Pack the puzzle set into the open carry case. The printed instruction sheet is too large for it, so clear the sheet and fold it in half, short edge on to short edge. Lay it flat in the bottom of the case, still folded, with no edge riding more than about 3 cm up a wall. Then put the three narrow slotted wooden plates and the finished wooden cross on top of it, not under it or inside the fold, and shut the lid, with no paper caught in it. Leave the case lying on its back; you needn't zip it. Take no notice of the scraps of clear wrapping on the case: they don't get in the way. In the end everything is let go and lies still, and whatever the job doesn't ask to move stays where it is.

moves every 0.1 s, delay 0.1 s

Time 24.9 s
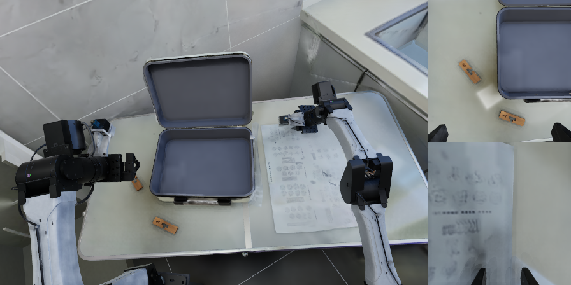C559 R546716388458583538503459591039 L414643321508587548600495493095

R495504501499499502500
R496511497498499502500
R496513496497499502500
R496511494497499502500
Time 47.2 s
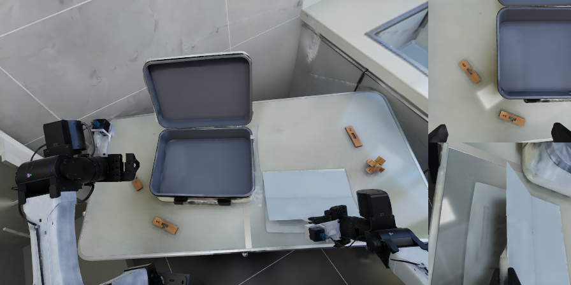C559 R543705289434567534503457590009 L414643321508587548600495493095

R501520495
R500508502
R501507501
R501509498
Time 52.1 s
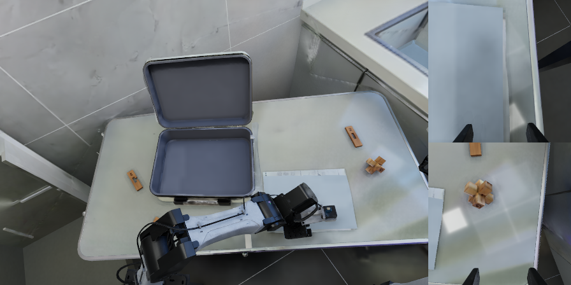C559 R620676319498594535600500506044 L542703290555583496499496400050

hold
L503513501
L508525502501500498500
L507535501
L503540499
L496536497499500502500
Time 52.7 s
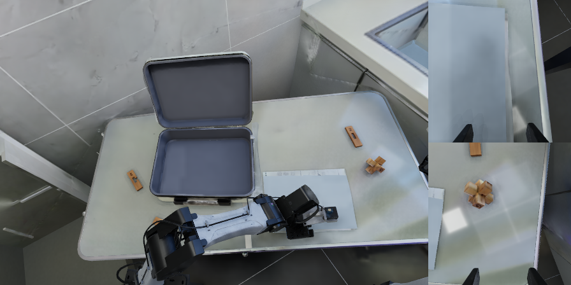C559 R620676319498594535600500506044 L544710291556582496498496400050

L494528497499500502500
L495517498
L495511498
L494510498
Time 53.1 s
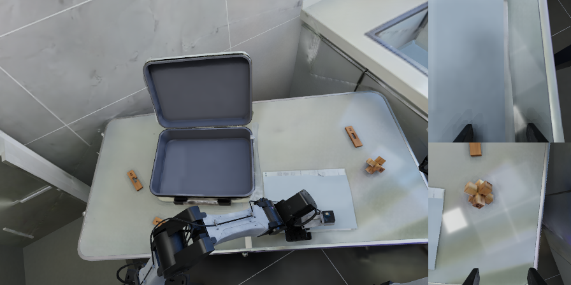C559 R620676319498594535600500506044 L544714291556582496498496400050

L493511497
L492512497499499503500
L493510497499499503500
L493509497499499503500
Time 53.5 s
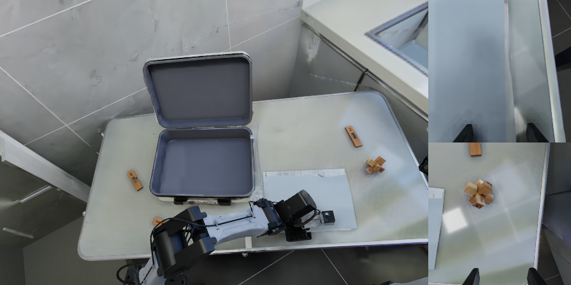C559 R620676319498594535600500506044 L544715291557582496498497400049

L493509497498499504500
L493508497498499504500
L493508497498500504500
L493508498499500504500
L493508497499500504500
L493508498499500504500
L494507498499500504500
L494507498499500503500
L495506498499499503500
L495506498499499503500
L495506498499500503500
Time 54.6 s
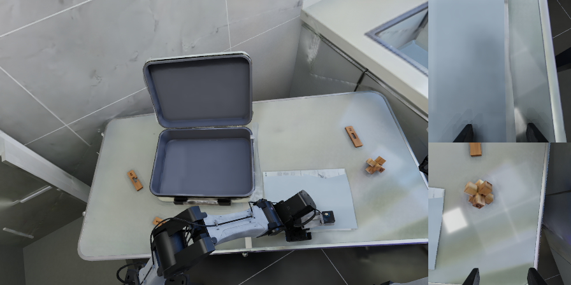C559 R620676319498594535600500506044 L544715291558582497498497400049

L495506498499500503500
L495506498
L495506498
L495505498
L495505498
L495505498
L495505498
L495505498
L496505498
L496505498
L496505499
L496505499498500502460
L497505499498500502460
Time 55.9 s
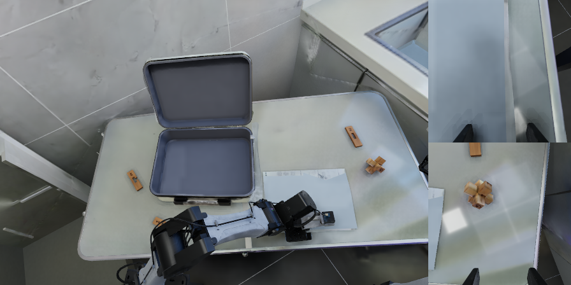C559 R620675319498594535600500506044 L544715291557582498498499400041

L498506494497501502468
L498505501499499502489
L498504502500499501492
L498504502500499501492
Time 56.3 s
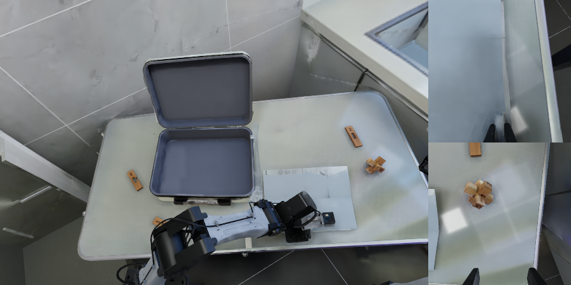C559 R620675319498594535600500506044 L544715290557582495497496400009

L493489501499499504492
L488474500498499506492
L494459504499499503492
L503445509501499498492
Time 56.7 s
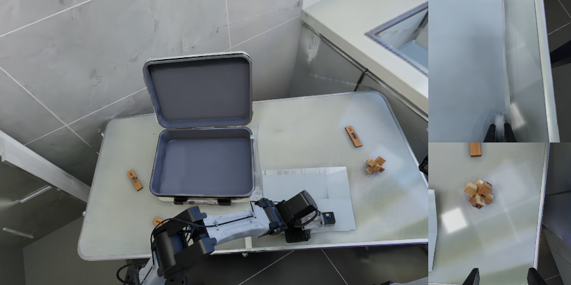C559 R620675319498594535600500506044 L543715289553585494497494400009

L508447511503499494492
L515448512505499490492
L521449514507500486492
L525449516508500484492
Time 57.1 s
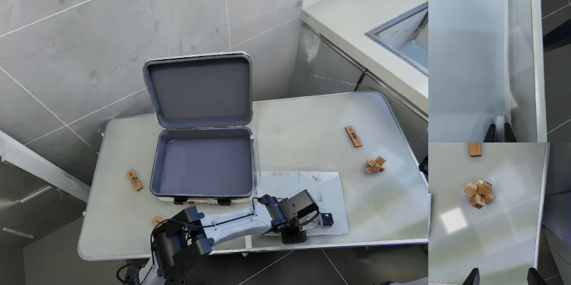C559 R620675319498594535600500506044 L538714287542590490499489401009

L526449517509500483492
L527448517509500482492
L527450517509500482492
L528453517508500482492
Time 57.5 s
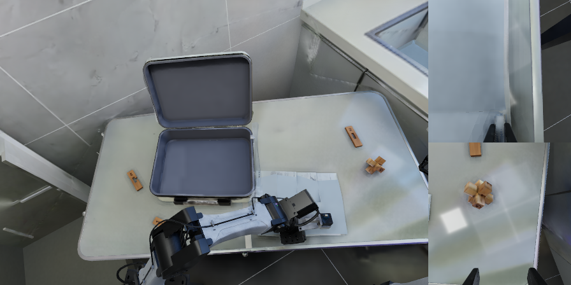C559 R620675319498594535600500506044 L538712287542590490499489401009

L526461515508500484492
L521474512506500488492
L515488507504500492492
L510497504502500495492
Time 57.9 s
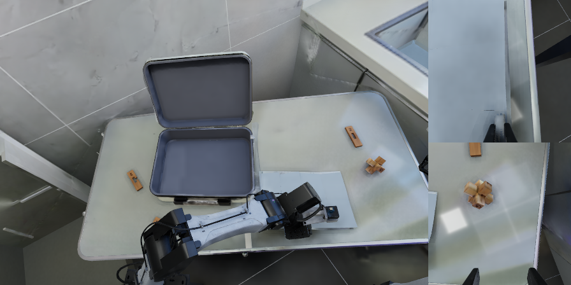C559 R620675319498594535600500506044 L542702290552585494498495400009

L506501502
L503502501
L501504500
L498506499
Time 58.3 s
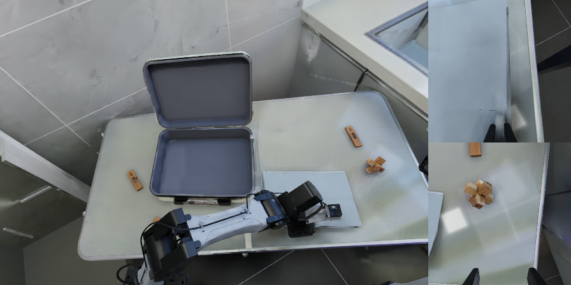C559 R620675319498594535600500506044 L544700291556583496498496400009

L497506498
L497506498
L497507498
L497506498
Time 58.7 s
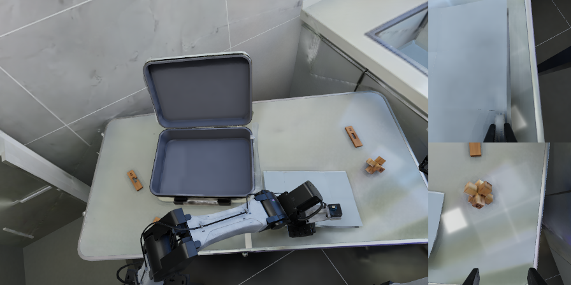C559 R620675319498594535600500506044 L545700291556583496498497400009

L498505498
L498504499
L499503499
L499503499
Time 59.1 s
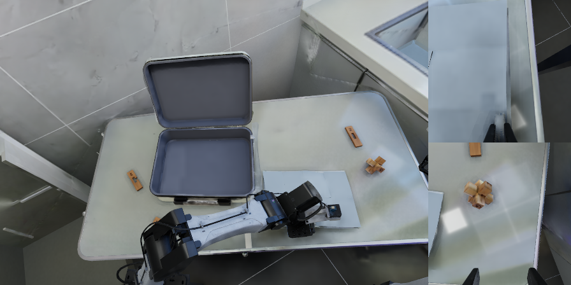C559 R620675319498594535600500506044 L544701291556583496498496400009

L499503499
L499503499
L494487500500500504492
L489471501502500506492
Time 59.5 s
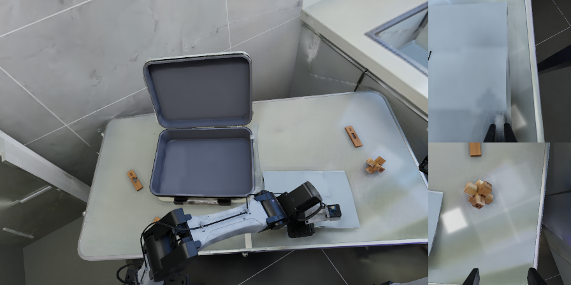C559 R620675319498594535600500506044 L544701291555583496498496400009

L490452503503500505492
L493436507506500503492
L494427509508500501492
L492423510510500501492
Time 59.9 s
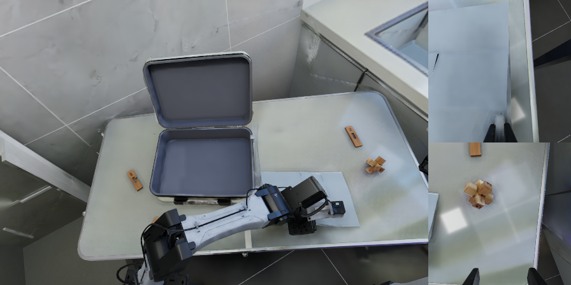C559 R620675319498594535600500506045 L543692292551586496498497400009

L491425512515501501492
L490428513519500501492
L486435512522501503492
L484439511523501505492
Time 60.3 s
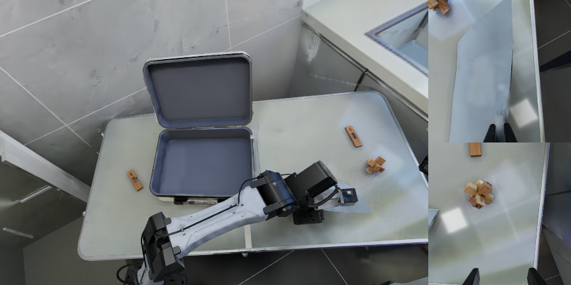C559 R620675319498594535600500506045 L544671297552585510499512401009

L491434507521501501492
L498430504519502496492
L500450502514501497492
L498477501508501500492
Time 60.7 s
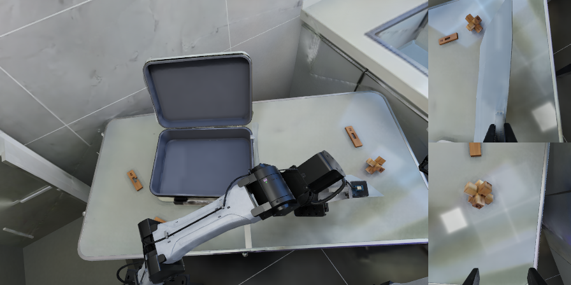C559 R620675319498594535600500506045 L544652298556580522498528404009

L497499500504500504492
L498505499502500504492
L500503499502500503492
hold
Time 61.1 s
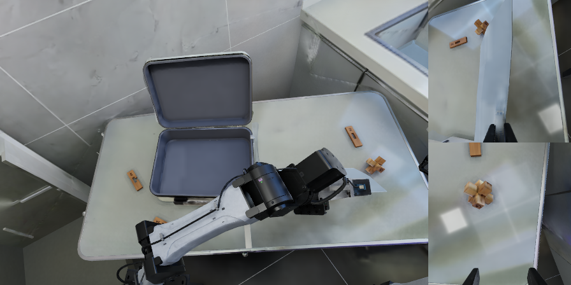C559 R620675319498594535600500506045 L543650299555579525498531405009

L502498499
L502496499
L501495500
L500497500
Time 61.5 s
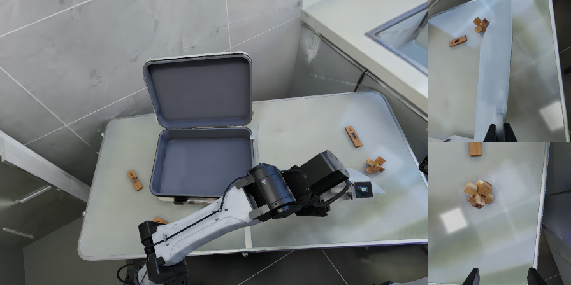C559 R620675319498594535600500506045 L543650298554580526497533406009

hold
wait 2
L496486503508500500492
L492473507516500500492
L479468511512501498492
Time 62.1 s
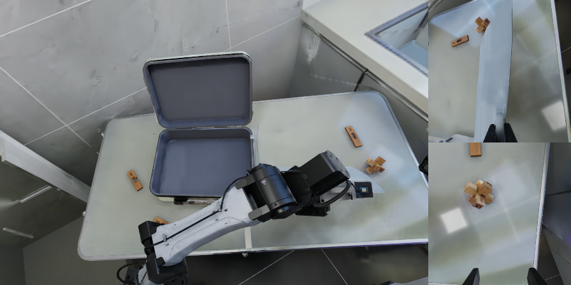C559 R620675319498594535600500506045 L543650299553580530496537407009

L466463514506503495492
L449465520501503493492
L439470526497503493492
L436481526495503495492
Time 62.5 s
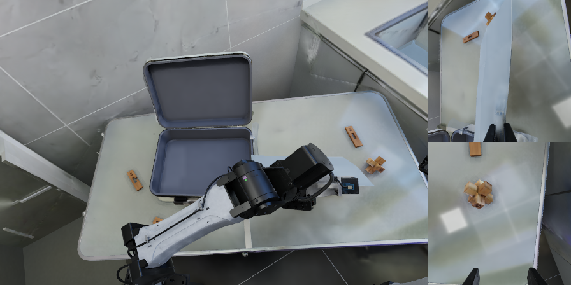C559 R620675319498594535600500506045 L533644303553578532495541409009

L441490522494505496492
L442498517493506498492
L441500514493507498492
L439498512496507498492
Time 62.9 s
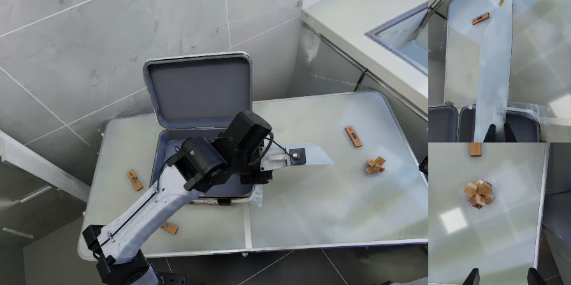C559 R620675319498594535600500506045 L510641318554579529498535406009

L438496509498507497492
L438495505499508497492
L439496504499508497492
L439500503498508498492
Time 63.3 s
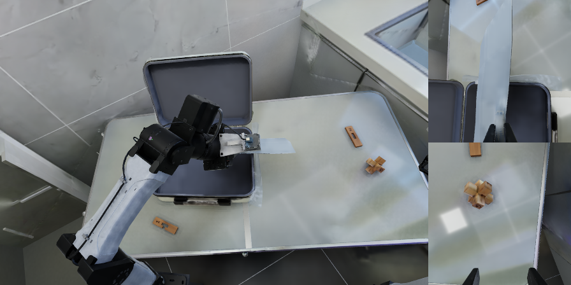C559 R620675319498594535600500506045 L491641325554579528498534406009

L440503502497508498492
L441504501497508498492
L442503501498508497492
L453505502499507496492
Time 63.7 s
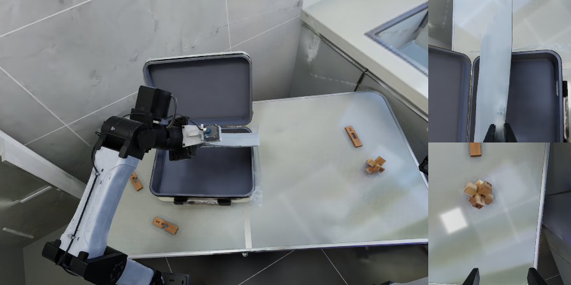C559 R620675319498594535600500506045 L470642333553580528498534406009

L464508504501506496492
L484516505502506496492
L496524506502505496492
L503532501499504496492
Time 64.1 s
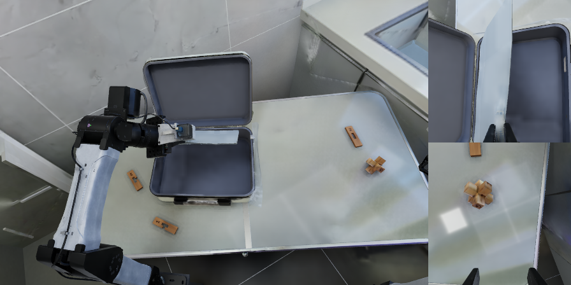C559 R620675319498594535600500506045 L456648337553581527496534406009

L504532497498502495492
L504517495500501495492
L504502495502501495492
L504489497504501495492
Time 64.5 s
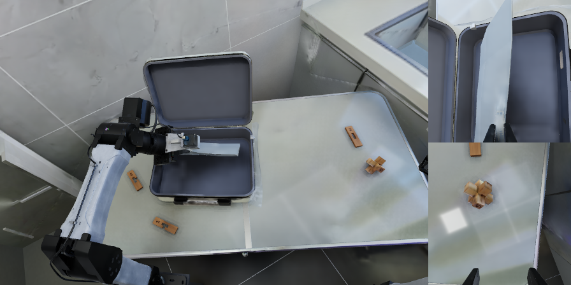C559 R620675319498594535600500506045 L456659337552582522495529405009

L504488495503501495492
L504490494502501495492
L504491494501501495492
L503493494501501496492
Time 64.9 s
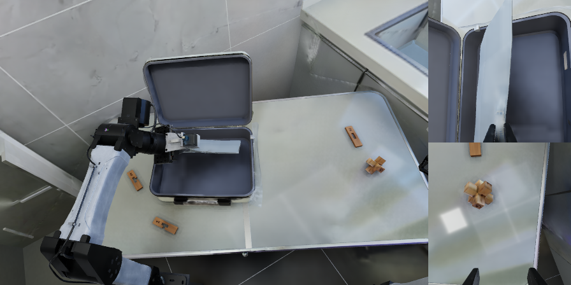C559 R620675319498594535600500506045 L457657337554580525495533406009

L502497495500501497492
L500501498
L499502500
L499502500
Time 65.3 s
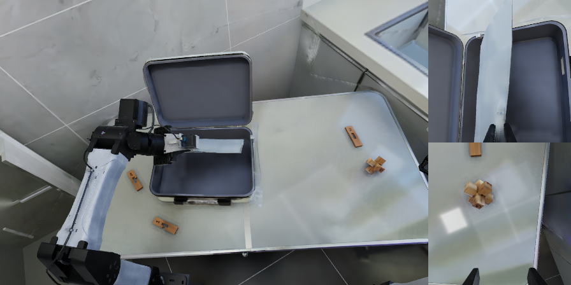C559 R620675319498594535600500506045 L458655336557578525495533406009

L499502500
L499502500
L499502500
L499502500
L500502500
L500502500
hold
L499511508501500500492
L498521515503500500492
L498530518
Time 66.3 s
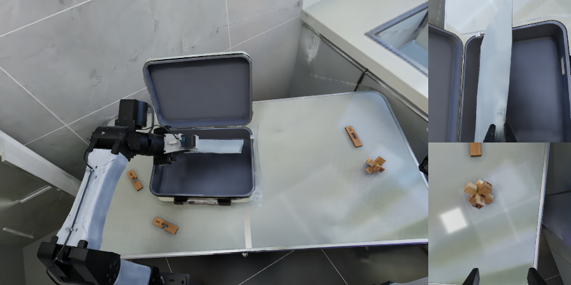C559 R620675319498594535600500506045 L457658336557579525495533406009

L498532520503500500492
L499533513501500500492
L500535505499500500492
L500539493494500500492
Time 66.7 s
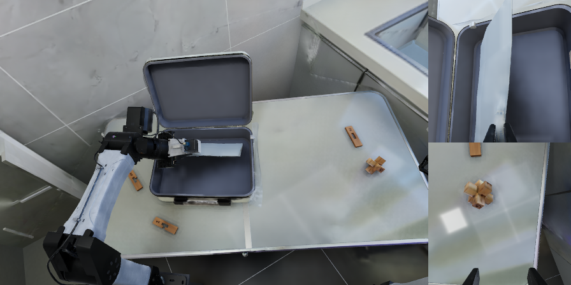C559 R620675319498594535600500506045 L456668338556579524496532405009

L500540485490500500492
L500542479484500500492
L500546475478499501492
L499549475473499504492
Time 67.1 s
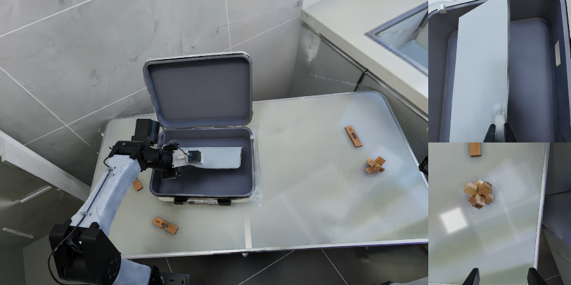C559 R620675319498594535600500506045 L456681333555582514495520402009

L499552474470499506492
L499548477471499507492
L498542481474499508492
L499535486479500508492
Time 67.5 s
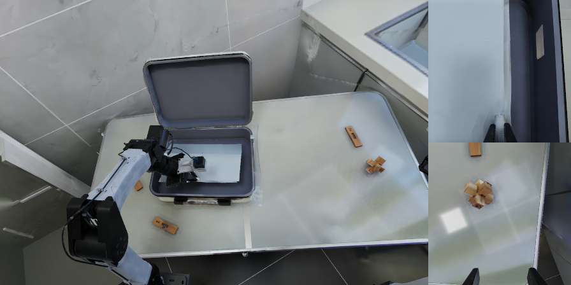C559 R620675319498594535600500506045 L455696329552585492496494400009

L500530491483501508492
L500524495486501507492
L500521497487501507492
L500514497491500506492
